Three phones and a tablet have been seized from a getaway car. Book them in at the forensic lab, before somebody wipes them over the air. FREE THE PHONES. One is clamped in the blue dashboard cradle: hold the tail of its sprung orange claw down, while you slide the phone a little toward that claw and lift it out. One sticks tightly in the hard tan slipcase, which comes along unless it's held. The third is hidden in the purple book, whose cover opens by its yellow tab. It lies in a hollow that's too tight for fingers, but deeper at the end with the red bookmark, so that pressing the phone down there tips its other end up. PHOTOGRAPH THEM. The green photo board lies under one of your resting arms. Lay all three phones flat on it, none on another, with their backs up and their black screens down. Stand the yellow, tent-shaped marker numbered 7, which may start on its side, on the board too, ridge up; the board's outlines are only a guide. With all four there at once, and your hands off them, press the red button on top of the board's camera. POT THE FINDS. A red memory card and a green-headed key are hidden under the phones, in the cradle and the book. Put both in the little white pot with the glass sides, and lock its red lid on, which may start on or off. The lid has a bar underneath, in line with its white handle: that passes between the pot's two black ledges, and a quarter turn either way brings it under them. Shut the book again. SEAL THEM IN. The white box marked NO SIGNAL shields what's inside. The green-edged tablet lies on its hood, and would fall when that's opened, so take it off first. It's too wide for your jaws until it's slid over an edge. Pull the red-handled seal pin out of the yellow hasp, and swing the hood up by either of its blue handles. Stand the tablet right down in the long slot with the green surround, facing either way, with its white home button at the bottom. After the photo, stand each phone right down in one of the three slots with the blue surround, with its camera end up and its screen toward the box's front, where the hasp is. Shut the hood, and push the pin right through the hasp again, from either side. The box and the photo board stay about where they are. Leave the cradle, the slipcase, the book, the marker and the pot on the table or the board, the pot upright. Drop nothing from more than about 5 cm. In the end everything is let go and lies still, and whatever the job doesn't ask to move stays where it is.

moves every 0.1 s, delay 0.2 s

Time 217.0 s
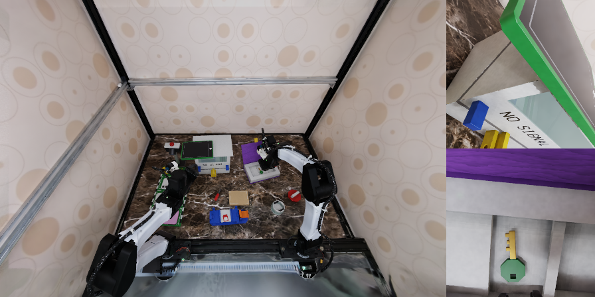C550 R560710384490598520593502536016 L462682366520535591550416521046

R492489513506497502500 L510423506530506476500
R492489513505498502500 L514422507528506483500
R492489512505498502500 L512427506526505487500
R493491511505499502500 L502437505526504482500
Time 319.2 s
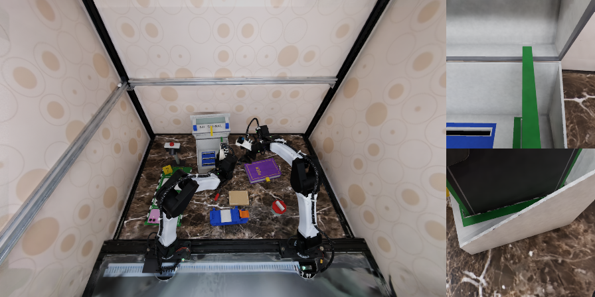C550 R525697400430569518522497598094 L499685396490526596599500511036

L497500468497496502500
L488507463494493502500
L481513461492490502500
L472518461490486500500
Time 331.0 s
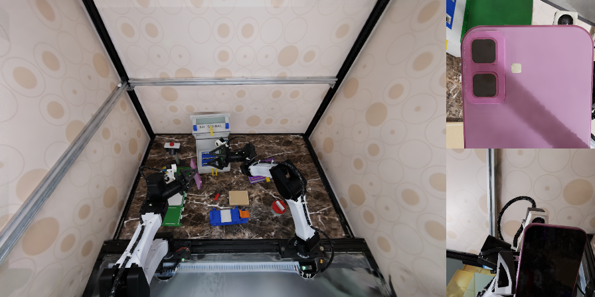C550 R482665369403485480483598507094 L469671351572521566521403508071

L512470494516508497490
L510474495513507498490
L509476495512507498490
L509475495513507499490
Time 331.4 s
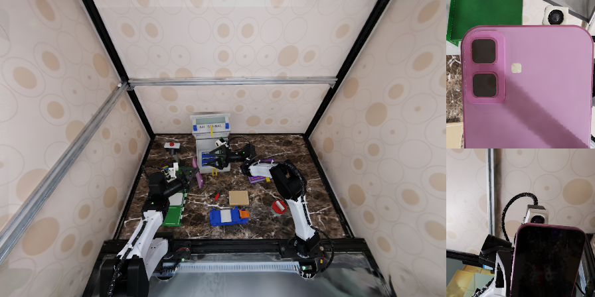C550 R482665368403485480483598507094 L471671351575517564518402505071

L509474495514507499490
L509473494514506499490
L509472494514506499490
L509472494514506499490
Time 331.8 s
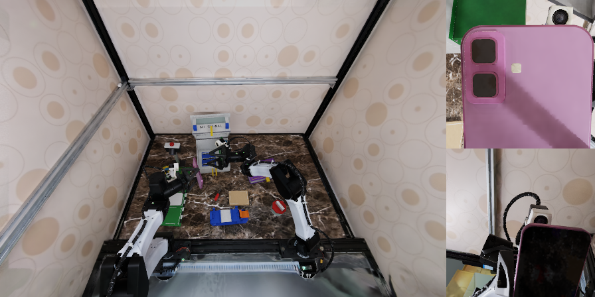C550 R482665368403485480483598507094 L471672352575518564518402506071

L507473495514506499490
L504476497513504499490
L502481499510502499490
L501486501507501500490
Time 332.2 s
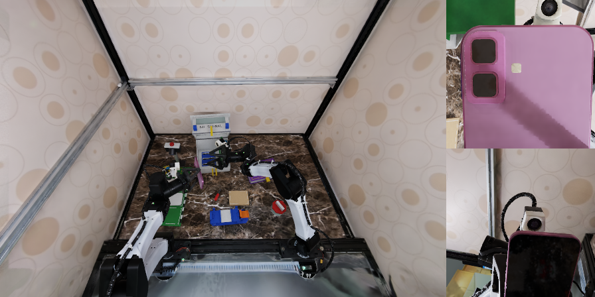C550 R482665368403485480483598507094 L473669350578514561517402501071

L500492501505500500490
L499496502
L499498502
hold
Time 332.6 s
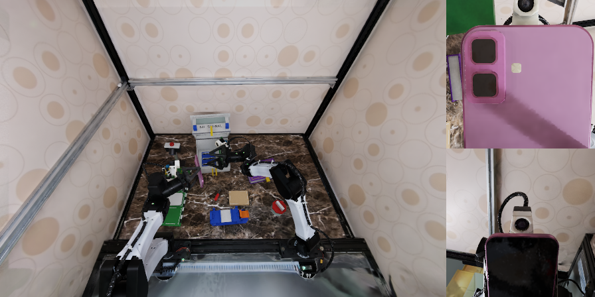C550 R482665368403485480483598507094 L473665350579509561517402493071

L499502502
L499502502
L499502502
L499501501
hold
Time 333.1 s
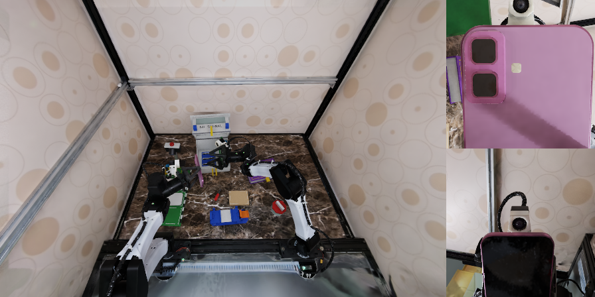C550 R482665368403485480483598507094 L473664350579508561517402492071

hold
R497501501499500499500
R495502502498501499500
R486501500498502498500
R478499500498503499500
R471496498499503499500
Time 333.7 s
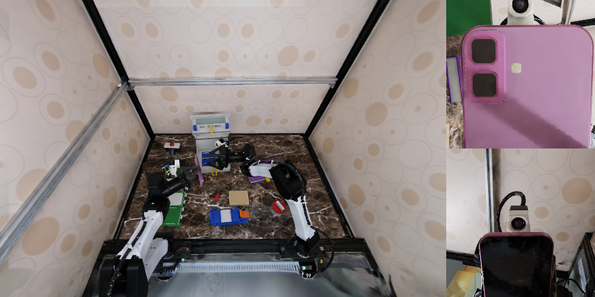C550 R481666368403486480484599505094 L473665350579508561517402492071

R467491498
R469490499502502501500
R473493501502502501500
R479497503
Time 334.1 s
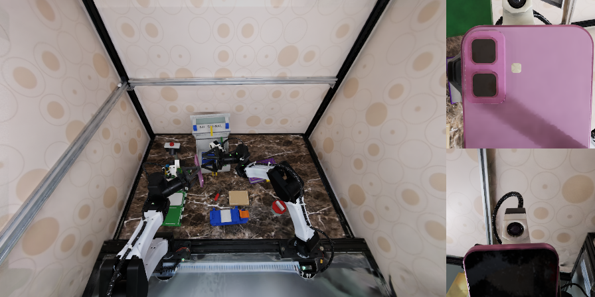C550 R473664365403487479485599504094 L473665350579509561517402493071

R483500504501502501500
R489499505
R492498505
R495498505
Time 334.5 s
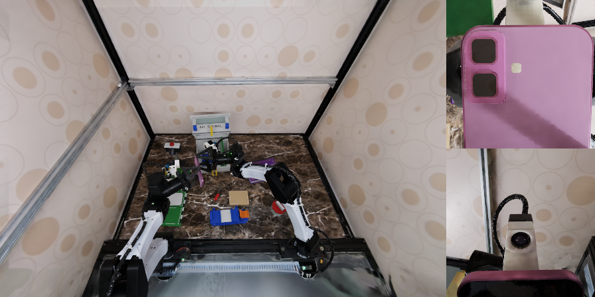C550 R467663363403486479485599505094 L473665350579509561517402493071

R496497505
R497497505
R497497505
R497497505502501501491
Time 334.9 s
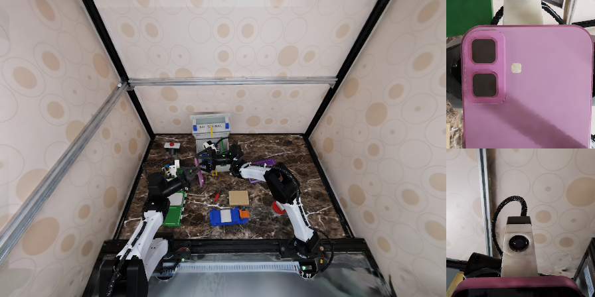C550 R466663363403486480485599504094 L473665350579509561517402493071

R497497505502501501491
R497498504502501501482
R498501503501500501482
R499502502500500500482
R500500501500500500482
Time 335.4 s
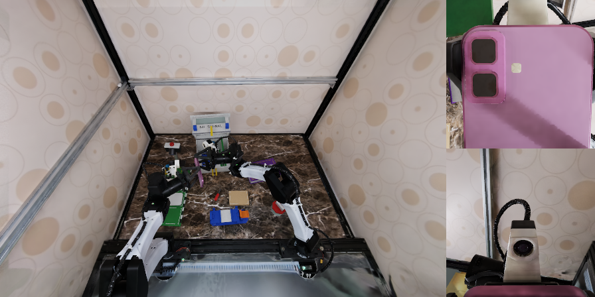C550 R465662364403486480484599506076 L473665350579509561517402493071

R501499500500500500491
R501499500500500500491
R501499500500500500491
hold
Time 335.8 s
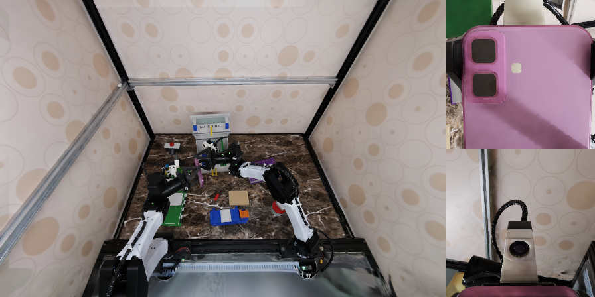C550 R465663364403486480484599506071 L473665350578509561517402493071

L501500500500500500524
L501501500499501500524
L500503497498502500517
R501498500 L500507495496503500500
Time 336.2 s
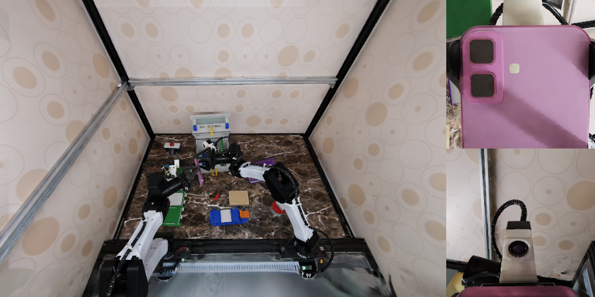C550 R465663364403486480485599506071 L473664350578509561517402492086

L497510487494504500500
R501498500 L492512481493505499500
L483511476493504499500
R501498501 L478512472493504499500
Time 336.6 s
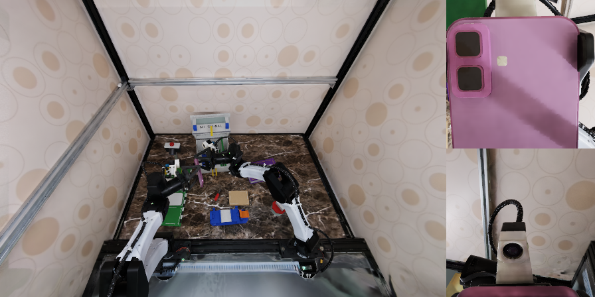C550 R465663364403486480485599506071 L473663349580508559516402491094

R500499504502503501490 L475515479494501501500
R500501507503505501490 L475515487497499502500
R500504516507511501490 L477517505499497504500
R500508524510516501490 L478520519500494506500
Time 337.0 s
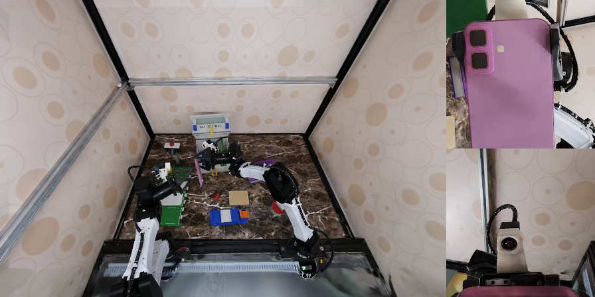C550 R465663364403486480485599507071 L464661343578507562519402488094

R501513530513520501490 L481525529500493507500
R502516533515523500490 L482526535501492508500
R503519534515524499490 L482526537502490509500
R504520533516525498490 L482525538502490509500
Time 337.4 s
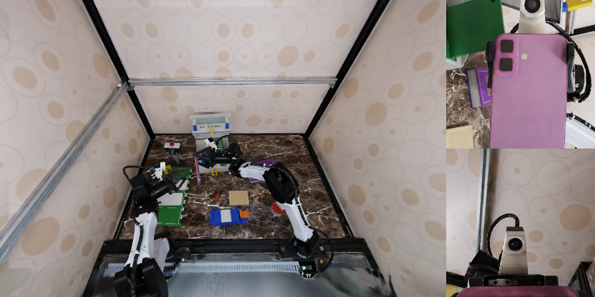C550 R464663369401485491484597519071 L458666349575511565524404488094

R505518530516525497490 L483526537502490509500
R506516527517525497490 L484523537503491509500
R506512523517524496490 L484525537502491509500
R507508521518524496490 L484526537501491508500
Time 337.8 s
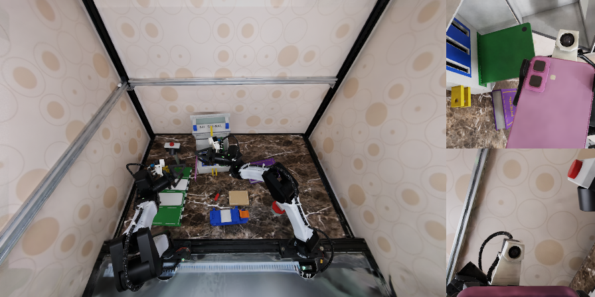C550 R465668377402487511491593536071 L452675360568517571531405492094

R507503516518523496490 L486526533500492507500
R506499511519523496490 L488526530499493506500
R506493506520522496490 L492522521498495505500
R507485504521522496490 L496519514497497503500
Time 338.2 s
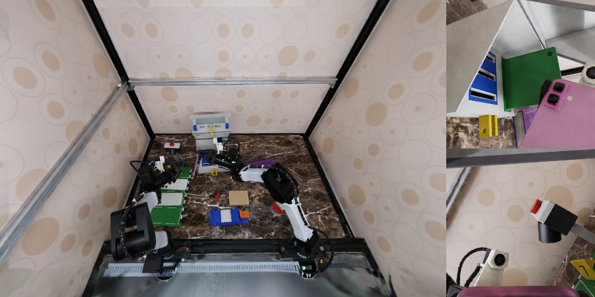C550 R467674385406490532507587548071 L448683371562521576538408495094

R509477502522522496490 L499514506497499502500
R511469501523522497490 L501512502496499501500
R513461498524522497490 L501511499496499500500
R514453496524522498490 L501512498496499500500
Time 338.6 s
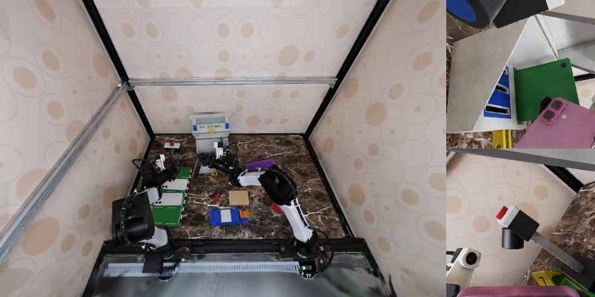C550 R468682386413496549528578556071 L446686376559523577541409496094

R514449494525521498490 L501512498496499499500
R514447492524521498490 L501512498496500499500
R515449490523522497490 L501511498496500499500
R516451489522522496490 L501509497497500499500
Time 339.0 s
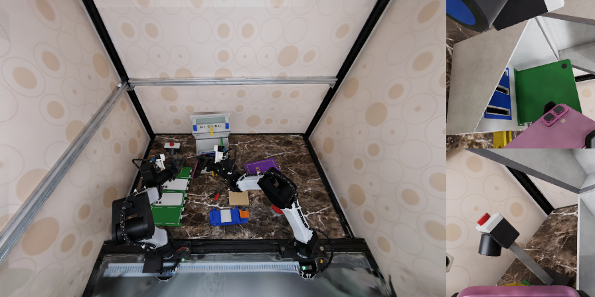C550 R470681385423497564547564560071 L446686376559523577541409496094

R516451487521522496490 L502507497
R518451487520522495490 L502506497
R518451486519522495490 L501506497
R519451486518522494490 L500505497
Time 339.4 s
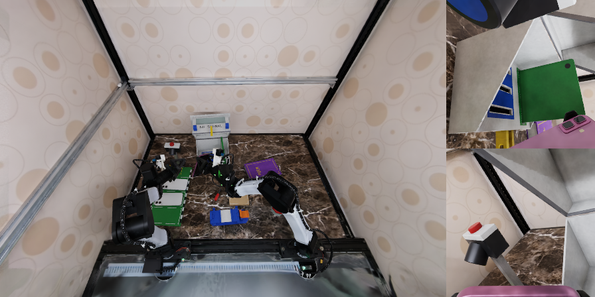C550 R472678382436494577566548558071 L446687376559524577541409497094

R519452486517522494490 L500504498
R519454487515522493490 L500502499
R518456489514522492490
R517457492512521492490
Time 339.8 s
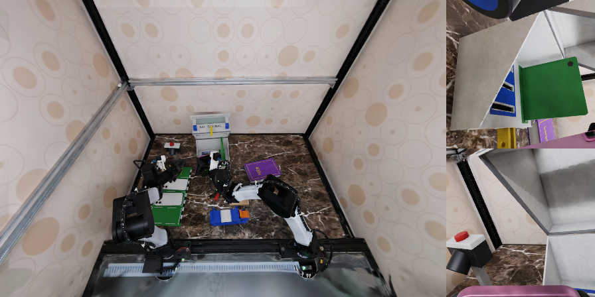C550 R474674379451491587582530549071 L446688375559525577541409498094

R513458499511520492490
R509458506510519493490
R506467518508517493490
R503483527505515491490
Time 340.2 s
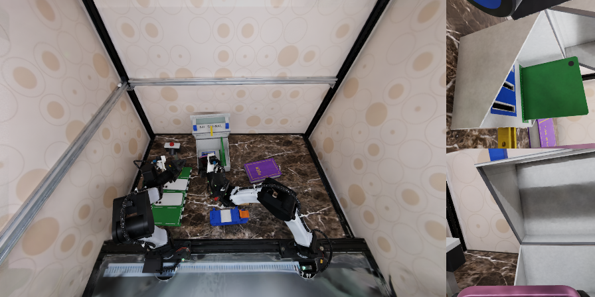C550 R477670377468489594593513534071 L446688375559525576541409499094

R499503535501511490490
R496516541498509489490
R498517545497506491490
R497514545498504493490
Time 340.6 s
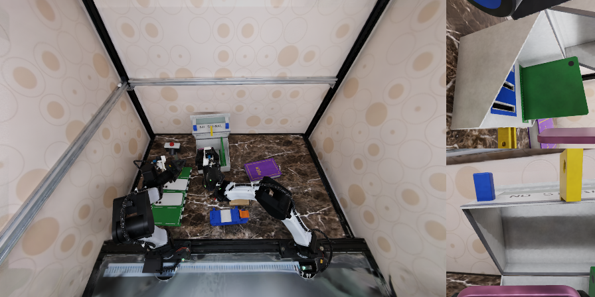C550 R477664384481485597598506521071 L446688375559525576541409499094

R495511542498502496490
R492510541498500497490
R491510537498499498490
R492509533
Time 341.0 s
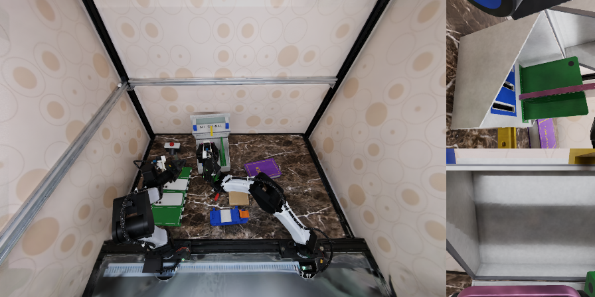C550 R478670399488489599599500512071 L446688375559525576541409499094

R493507527499498500490
R493504523
R494501518500497502490
R494498515501497503490
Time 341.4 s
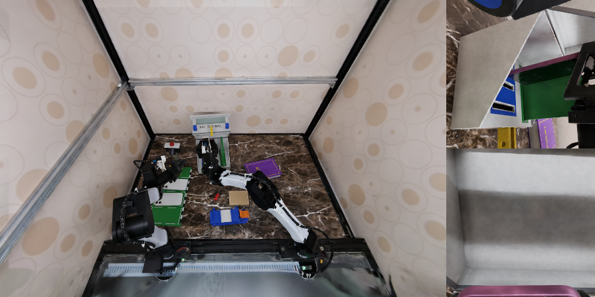C550 R477675409490492599599497510071 L446688375559525576541409499094

R496496513501497504490
R496494511502498504490
R497496509502498504490
R498496509503498505490
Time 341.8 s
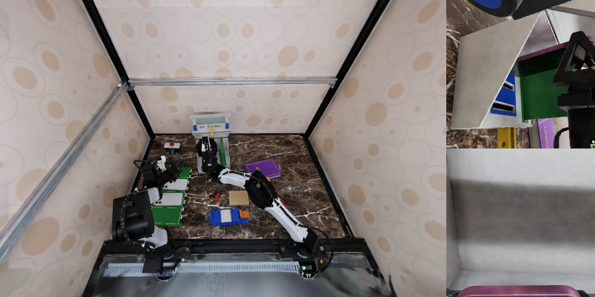C550 R476677413490493599599496510071 L446688375559525576541409499094

R498497507503498505490
R499496506503498505490
R499494504503498505490
R499494503502498504490
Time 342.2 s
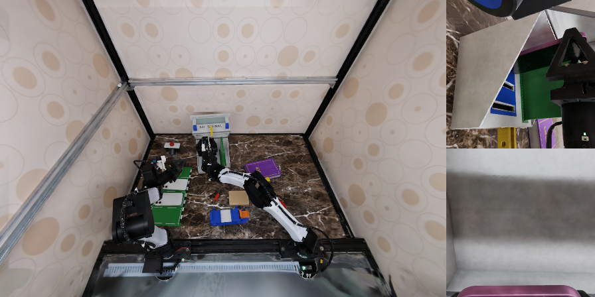C550 R476679415491493599600497509071 L446688375559525576541409499094

R499494503502498504490
R499494503502498504490
R499494503502498504490
R498494503502498504490
R499494503502498504490
R499494502502498503490
R499494500502498502490
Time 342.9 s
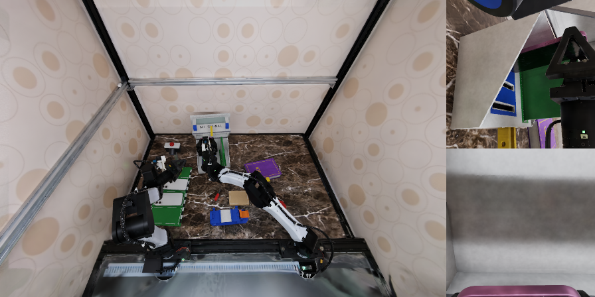C550 R476679416490492599600498510071 L446688375559525576541409499094

R499495499
R499496499
R500498499
hold
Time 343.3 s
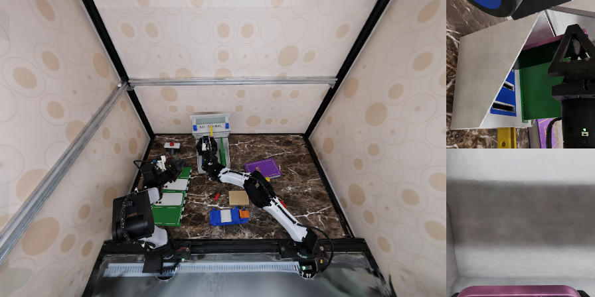C550 R475678416489490599599500511071 L446688375559525576541409499094

hold
hold
hold
hold
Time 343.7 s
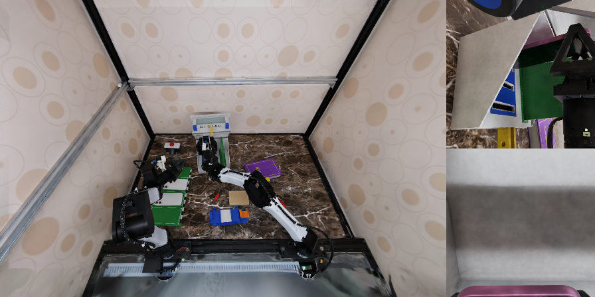C550 R475677416489490599599500512071 L446688375559525576541409499094

R500500499500500500507 L498506498496497501500
R500499499 L496512496492495501500
R501500498 L492519491485490503500
R501501497501500501500 L490522486480487505500
R501501497 L491518484481486506500
R500499498 L492517484483487507500
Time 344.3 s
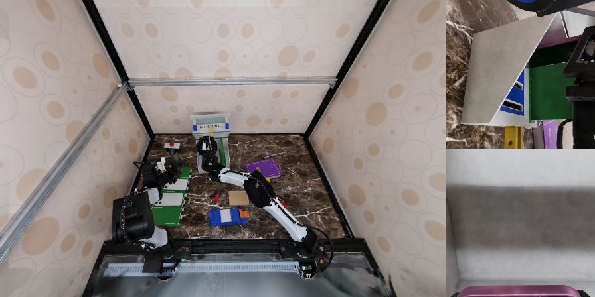C550 R475678416489490599599501512071 L445691374555531577541409508094

R500499498 L492518485484488506500
L492519485484489506500
L491517482482487507500
L490515479481484508500
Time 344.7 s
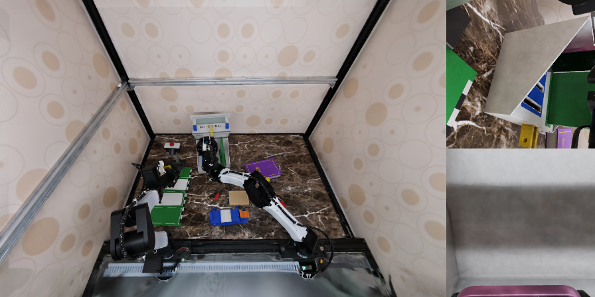C550 R476678416489488599599502512071 L443694371545544578544413524094

L488511478480482509495
L486510478480481510495
R501500500 L484510478479480510500
L483507479480479511500
